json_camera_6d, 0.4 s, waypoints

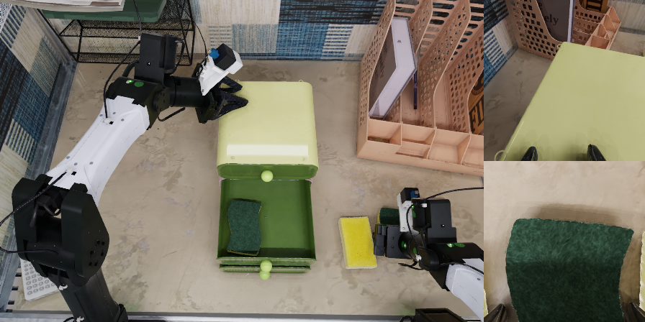R 357 177 846, 4 5 100, 100 5 -4, 89. L -7 -135 750, 87 -4 49, 28 86 -43, 35. Camera 858, -1 -43 -90
{"right": {"position": [0.357, 0.177, 0.846], "rotation": [0.054, -0.997, 0.050, 0.998, 0.052, -0.042], "gripper": 0.089}, "left": {"position": [-0.007, -0.135, 0.750], "rotation": [0.403, -0.511, -0.760, 0.277, 0.859, -0.431], "gripper": 0.035}}

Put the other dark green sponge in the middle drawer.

{"right": {"position": [0.356, 0.177, 0.846], "rotation": [0.054, -0.997, 0.049, 0.998, 0.052, -0.041], "gripper": 0.092}, "left": {"position": [-0.013, -0.119, 0.774], "rotation": [0.444, -0.577, -0.685, 0.308, 0.817, -0.488], "gripper": 0.036}}
